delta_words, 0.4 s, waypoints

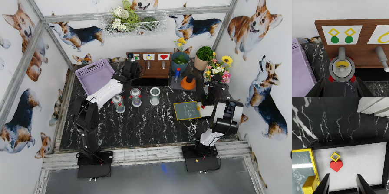R 376 910 503, 5 99 15, 100 -6 3, 42. L -102 748 676, 3 50 87, 100 0 -3, 47. Camera 977, -2 85 52, 100 2 0

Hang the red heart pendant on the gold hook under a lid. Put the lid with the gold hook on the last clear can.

R left 6 up 2 away 2 tipaway 3 ccw 4 tipleft 3 close 1 L right 3 down 6 tipnear 1 open 1
